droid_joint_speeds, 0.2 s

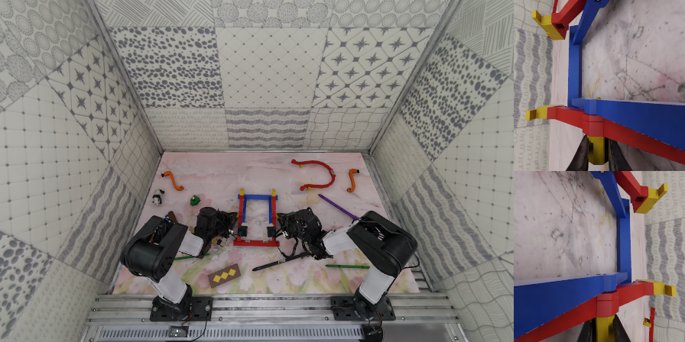R joints 40 101 29 43 2 -70, 325 -48 37, 69 52 -50, 57 2 82, 18. L joints -19 96 19 45 17 81, 329 145 38, 68 -54 -49, -57 3 -82, 18. Camera -118 57 881, 64 -1 -77, 0 -100 0

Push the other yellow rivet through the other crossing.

[0.00, 0.01, -0.02, 0.02, 0.00, 0.00, 1.00, -0.05, 0.03, 0.01, 0.02, -0.05, -0.03, 1.00]
